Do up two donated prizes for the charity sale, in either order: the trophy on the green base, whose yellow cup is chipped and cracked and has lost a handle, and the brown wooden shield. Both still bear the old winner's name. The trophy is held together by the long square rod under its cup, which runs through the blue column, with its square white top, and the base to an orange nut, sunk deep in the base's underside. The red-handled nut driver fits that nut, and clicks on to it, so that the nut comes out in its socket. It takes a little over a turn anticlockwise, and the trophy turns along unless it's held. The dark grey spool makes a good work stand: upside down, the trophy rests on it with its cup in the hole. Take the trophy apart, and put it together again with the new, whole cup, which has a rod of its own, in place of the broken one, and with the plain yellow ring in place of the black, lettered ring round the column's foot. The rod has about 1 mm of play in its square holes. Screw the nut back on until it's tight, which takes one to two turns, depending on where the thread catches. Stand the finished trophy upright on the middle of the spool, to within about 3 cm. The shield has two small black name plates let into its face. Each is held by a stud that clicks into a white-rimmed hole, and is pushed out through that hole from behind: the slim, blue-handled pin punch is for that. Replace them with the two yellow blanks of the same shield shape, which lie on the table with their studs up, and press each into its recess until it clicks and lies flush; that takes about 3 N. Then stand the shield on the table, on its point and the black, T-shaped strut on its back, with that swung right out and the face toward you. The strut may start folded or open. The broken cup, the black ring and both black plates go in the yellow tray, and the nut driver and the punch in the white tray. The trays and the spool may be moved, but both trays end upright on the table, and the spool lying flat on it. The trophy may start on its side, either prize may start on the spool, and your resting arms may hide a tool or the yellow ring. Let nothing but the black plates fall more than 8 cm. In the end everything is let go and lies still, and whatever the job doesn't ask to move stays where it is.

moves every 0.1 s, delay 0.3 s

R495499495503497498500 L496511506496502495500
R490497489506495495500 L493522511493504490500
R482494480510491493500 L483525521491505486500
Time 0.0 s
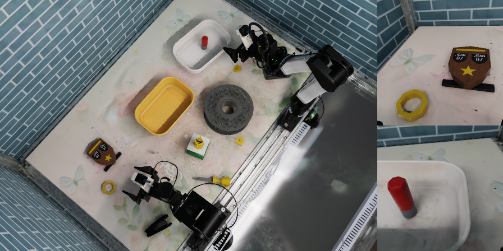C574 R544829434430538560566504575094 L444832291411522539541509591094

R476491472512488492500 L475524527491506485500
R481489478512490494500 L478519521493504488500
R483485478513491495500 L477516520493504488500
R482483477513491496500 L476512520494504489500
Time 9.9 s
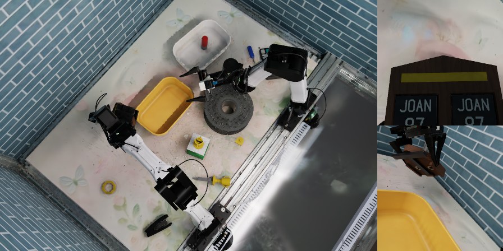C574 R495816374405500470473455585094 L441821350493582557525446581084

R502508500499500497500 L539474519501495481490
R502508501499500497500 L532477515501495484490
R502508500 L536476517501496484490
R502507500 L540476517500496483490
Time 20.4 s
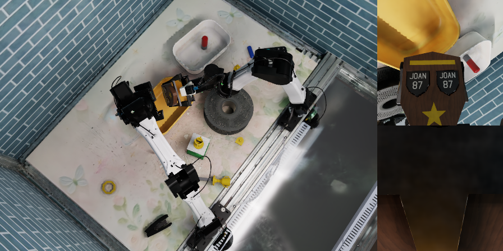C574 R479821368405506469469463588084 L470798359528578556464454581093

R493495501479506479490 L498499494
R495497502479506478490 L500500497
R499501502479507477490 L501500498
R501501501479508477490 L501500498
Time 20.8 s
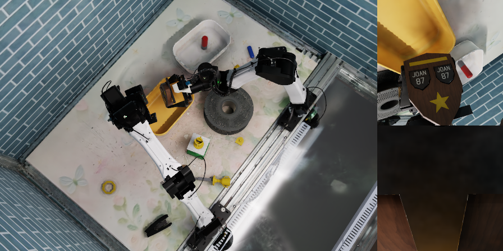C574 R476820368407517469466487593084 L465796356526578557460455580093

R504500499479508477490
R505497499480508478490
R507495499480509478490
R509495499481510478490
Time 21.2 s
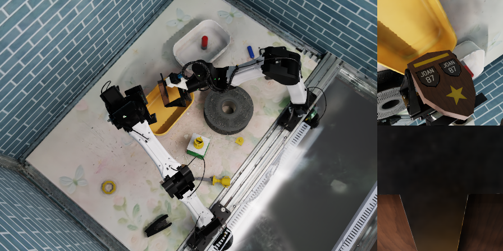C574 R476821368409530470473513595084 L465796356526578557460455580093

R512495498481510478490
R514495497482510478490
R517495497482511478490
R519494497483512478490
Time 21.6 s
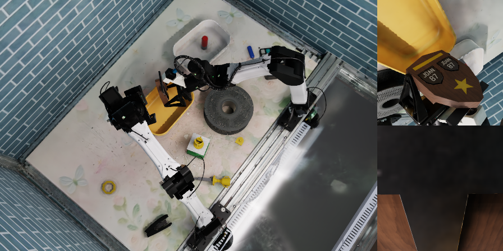C574 R477820367414542471486536592084 L465795355527577557461454580093

R522493496484512478490
R523493496484512478490
R525493496485513478490
R528493495485513477490
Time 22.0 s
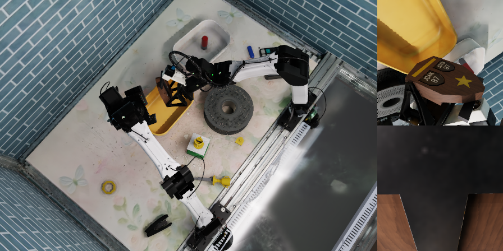C574 R481820366420553471505553585084 L465796355528577557461455580093

R531494495486514477490
R533494494486514477490
R535494495487514477490
R537494495487514476490
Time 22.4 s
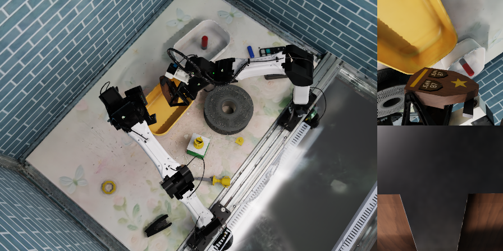C574 R487819364428564471526562574084 L465796355528577557461455580093

R539494495488515476490
R541495494489515475490
R544496493490515475490
R546496493490516475490
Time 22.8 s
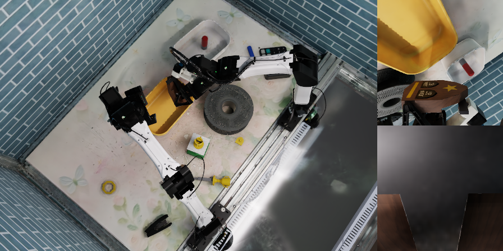C574 R495818363438573471549564559084 L465796355528577557461455580093

R549497494491516475490
R550497494492516474490
R550497494493516474490
R551498494493516474490
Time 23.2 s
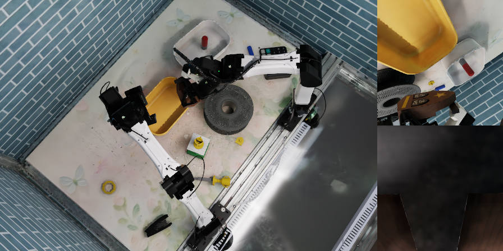C574 R504817361450582472569558543084 L465796355528577557461455580093

R553500494494516474490
R554501494495516473490
R553503494496516474490
R553506494497515473490
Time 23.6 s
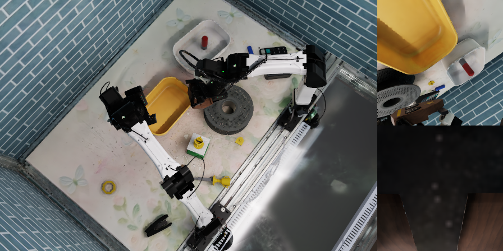C574 R513816359460587472583547529084 L465796355528577557461455580093

R552511494498513474490
R552517494499512474490
R553525493500509474490
R553531494500507474490
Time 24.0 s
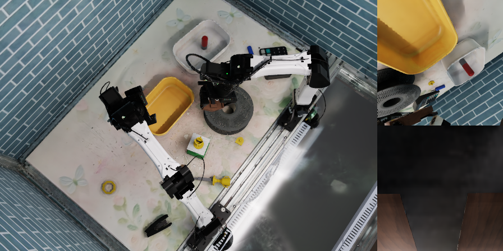C574 R524817356474592472595530511084 L465796355528577557461455580093

R545525497501505478490
R539523499501503481490
R534521499502501483490
R532519499502500485490
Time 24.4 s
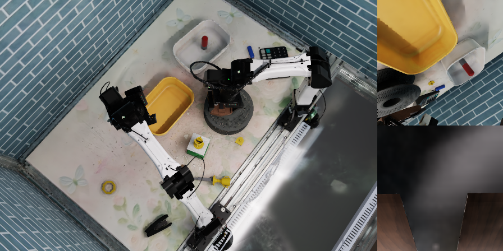C574 R533824354486595472599515502084 L465796355528577557461455580093

R528519500502499487490
R524519501501499488490
R523517502501499489490
R523517502501499489490
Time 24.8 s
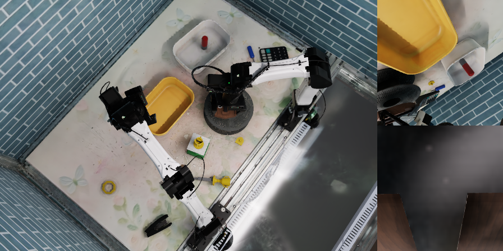C574 R536828353490596472599511501084 L465796355528577557461455580093

R523517502501499488490
R524518502502498488490
R523516503502498488490
R524518502502498487490
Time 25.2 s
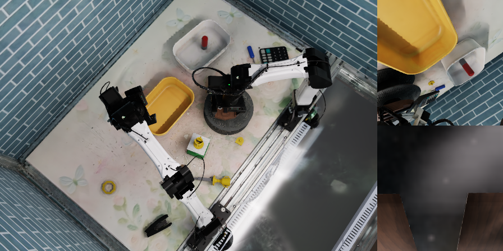C574 R536831353489595472599511500084 L465796355528577557461455580093

R524519502501498487490
R525519502501499487490
R526517502501499487490
R525514502501499487490
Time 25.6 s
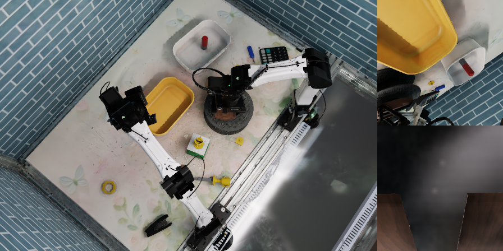C574 R535832353488595472599512500084 L465796355528577557461455580093

R524512502501498487490
R524511502502498487490
R525511503502498487490
R523510502501499488490
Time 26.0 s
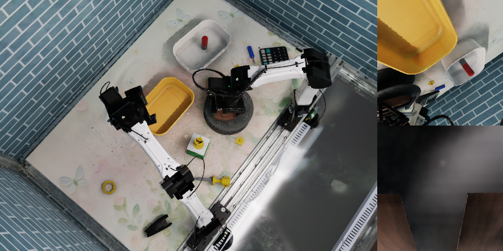C574 R535833353488595472599512500084 L465796355528577557461455580093

R521507502501499489490
R517504501501499492490
R514503501501499493490
R512502501500499494490
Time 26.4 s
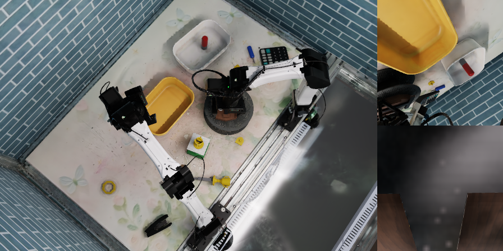C574 R537835353493596473600508500084 L465796355528577557461455580093

R507501500500499497490
R503501500
hold
hold
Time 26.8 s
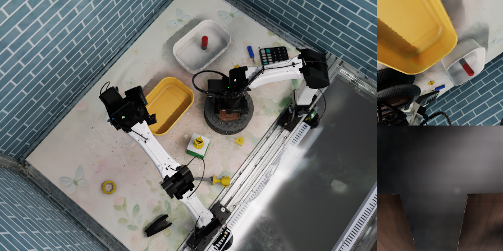C574 R541836353499596474600502502084 L465796355528577557461455580093

hold
R500500500500501500514 L500502506501503505500
R500500500500501500511 L501504512503506511500
R500500500500501500510 L506508520505511517500
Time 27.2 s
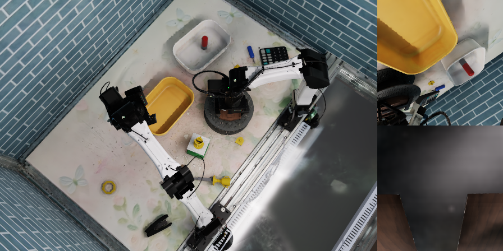C574 R541836353499596474600501502084 L465796355528577557461455580093

L511510525506514521500
R504491503500500498500 L517509531507518524500
R510482506500499496500 L518509532508519525500
R507470512501497498500 L518510531509519526500
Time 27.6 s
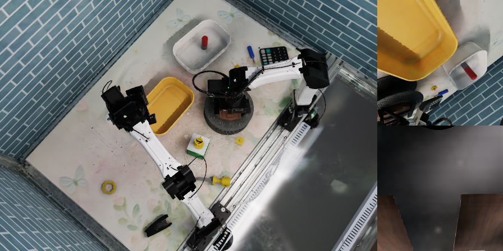C574 R542836353500596474600501502093 L466798357524579556467452582093

R500460517501495501500 L519511529509518526500
R494463528502493505500 L517507527509516524500
R492471536504491507500 L515503526510515522500
R493480541505490507500 L512501524510514520500
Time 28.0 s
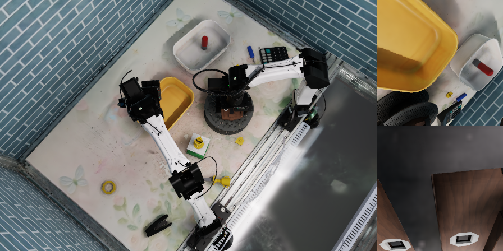C574 R544831356504596474600497503093 L476804365519582555497445583093

R494486544506490507500 L512502521509513520500
R493489545507490507500 L514502521509512519500
R494492547507491506500 L517502520509513519500
R494493532505492505500 L511498518508509515500
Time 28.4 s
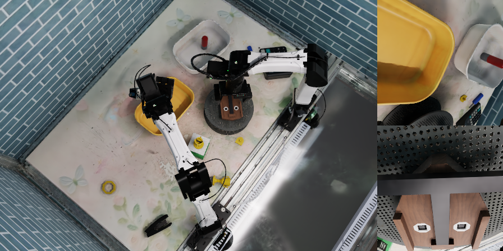C574 R541825366500597476600501507093 L481807369514581556515442580093

R496494533506492505460 L510497517508509515500
R498494537506492505460 L511498517508509516500
R498494544507493506460 L516501516508511517500
R501495550508493505478 L522502516509512518500
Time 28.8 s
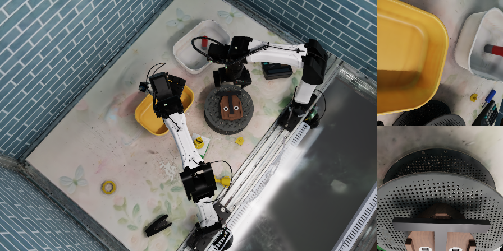C574 R541824380498598481599504512075 L488810372510580559533442574093

R503497549508492505488 L522501516510513518500
R503497549508491505500 L521499516511512518500
R505498549508492505500 L519496517511512519500
R506498549509492505500 L520495516512512519500
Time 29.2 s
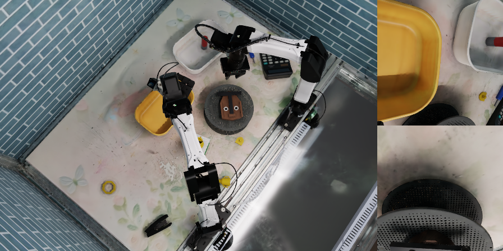C574 R544825393497599484599505515033 L495814373507580560548445568093

R507498548509493504500 L520496515512512519500
R509499547508494504500 L521496513512511519500
R511500547508495503500 L521495513513511519500
R513500546508496503500 L521494513513510518500
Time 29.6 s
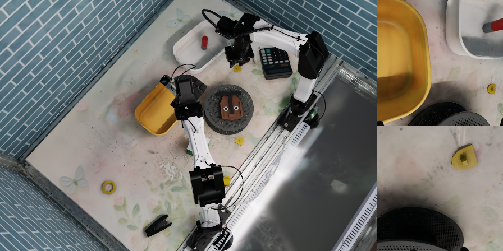C574 R549826406497599488598505519033 L503817374504577563563449558093

R515501545508495502500 L524495510513511518500
R516502544508495502500 L526496507513511518500
R513501539508495502500 L523496506511510516500
R514503537508494502500 L526497503512510517500
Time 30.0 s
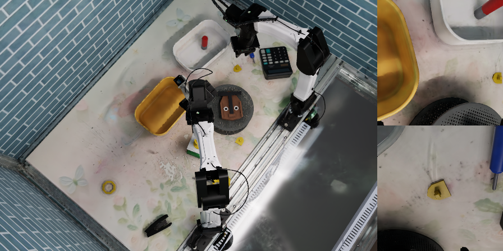C574 R556828418498600491598504519033 L512820374501574567576456548093

R515505536508493501500 L529498501513511518500
R511504529507494501500 L523496501512509515500
R510506524506495501500 L524496500512510515500
R508508520505495500500 L524495499514510516500
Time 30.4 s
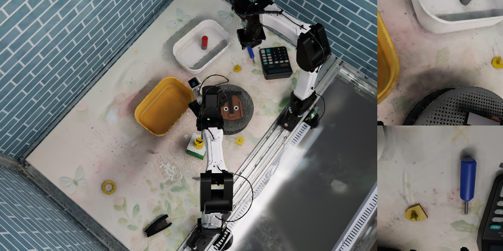C574 R562830428499600494598503521033 L521824370499571570587465536093

R506507516504496501500 L519495498512508514500
R503508514504496501500 L523494496513509515500
R502507511504497501500 L522492497515509516500
R500505510504498501500 L518491497514507514500
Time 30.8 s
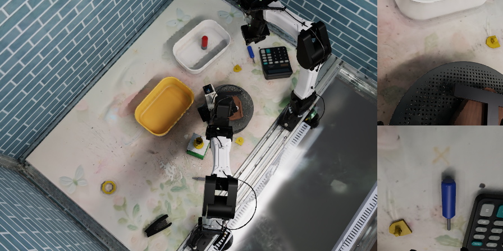C574 R566833433499600496597502524033 L530827365500568573594475524093

R499502509504499501500 L517490498514506513500
R498501509504499501500 L512487501514505511500
R498500508503499501500 L511488500514504510500
R499500508503499501500 L508488503512503508500
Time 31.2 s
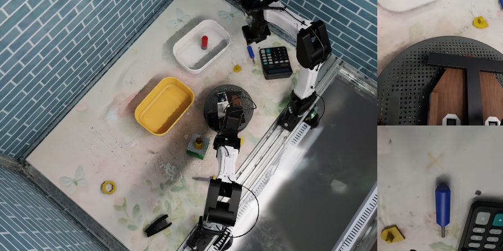C574 R567835434500600497597501526033 L536829360500563577598485513093

R499500507503499501500 L507488504511502507500
R499499507503499501500 L506488505510502506500
R499499504 L507489503510502506500
R499499502 L507490502509502506500
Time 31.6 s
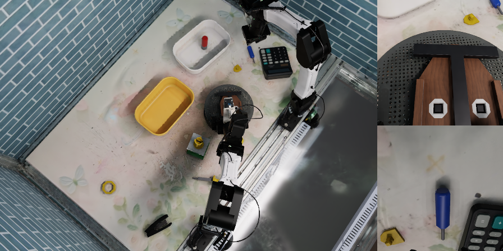C574 R567835434499600497597501526033 L539830358499559581599491508093

L506490503509501505500
L505490503508501504500
L505491503508501504500
L504491504508501503500
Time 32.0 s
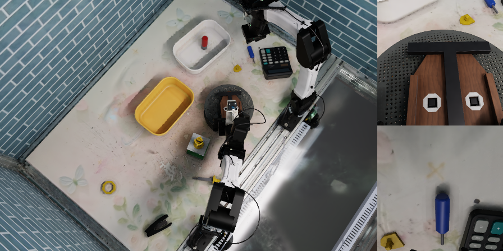C574 R567835436499600500596501527033 L541830356499556583600496504093

L503491506507500503500
L502490507507500502500
L502490507506500502500
L503491507506500502500
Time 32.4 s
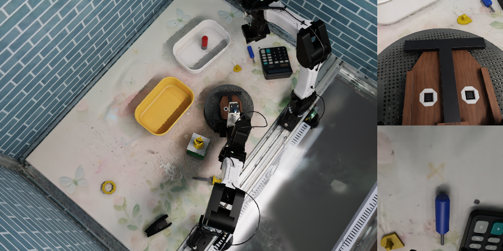C574 R567835436499600500596501527033 L541830355499554584600497503093

L503491506505500501500
L502493506504500501500
L501496504
L501498503
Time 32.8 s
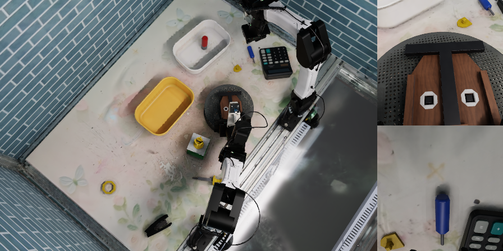C574 R567835436499600500596501527033 L542829356498552585600498503093

L501500502
hold
L500502501
L500502501
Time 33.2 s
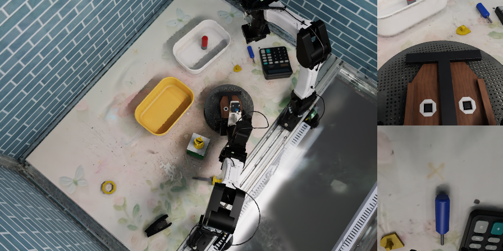C574 R567835436499600499596501527033 L542827357498550587600499503093

L500502501
hold
hold
hold
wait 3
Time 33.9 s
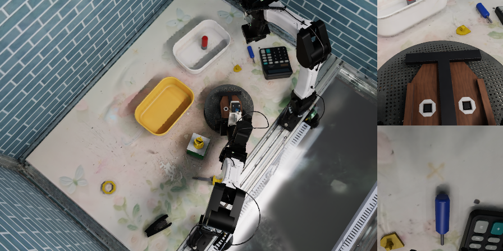C574 R567835436499600499596501527033 L542828357498550587600499503093

hold
R500508501 L502499502501497500500
R501516503501501501500 L503500502501495500500
R501525503 L503502502500494500500
R501529505 L503502501500495499500
R498522507 L500501500500495499500
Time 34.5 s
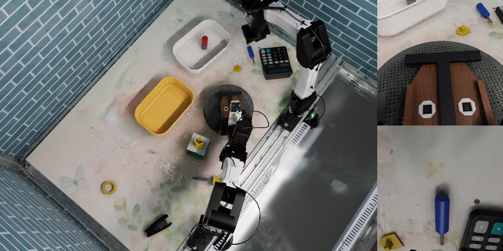C574 R567837435499600499596501527033 L542828357497550587600500504093

R497519508502501501500 L498503499499496499500
R497519507 L498504498499497500500
R498522505 L498505498
R500524503 L498505498
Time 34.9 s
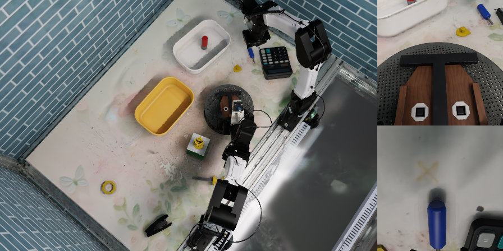C574 R568843434499600499596501526033 L544828358495549587600500506093

R499520504 L499504498
R499517504 L499503499
R498516504 L499502498
R499517503 L499502498
